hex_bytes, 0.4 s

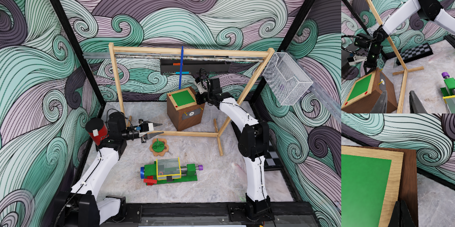R 158 676 718, -39 59 70, 87 -2 50, 0. L -46 582 406, 97 9 24, 17 47 -87, 30. Camera 888, 0 76 65, 100 0 0

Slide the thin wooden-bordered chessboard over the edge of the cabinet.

8087808088027FF7F6FFF800800800800800800AE9
